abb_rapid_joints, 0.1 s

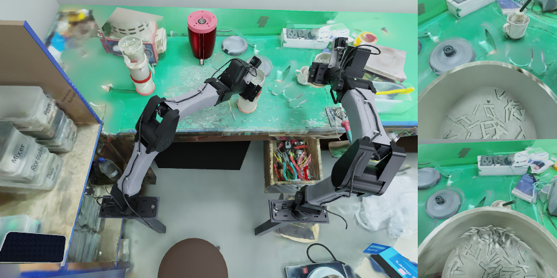R joints -11 86 76 -23 -6 -5, 453 -378 259, 83 -5 -56, -6 -100 0, 83. L joints -43 131 111 -11 1 0, 470 -139 155, 60 -59 -54, -71 -71 -1, 85. Camera -166 27 892, 46 0 -89, 2 -100 1
T_ROB_R: MoveAbsJ [-11.2,86.5,75.8,-23.2,-6.0,-5.0], vmax, fine, tool0;
T_ROB_R: g_MoveTo 82.8;
T_ROB_L: MoveAbsJ [-43.3,131.0,110.7,-11.5,1.3,0.3], vmax, fine, tool0;
T_ROB_L: g_MoveTo 84.6;

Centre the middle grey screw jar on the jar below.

T_ROB_R: g_MoveTo 80.4;
T_ROB_L: MoveAbsJ [-43.3,132.0,108.6,-10.4,1.6,0.1], vmax, fine, tool0;
T_ROB_L: g_MoveTo 82.1;
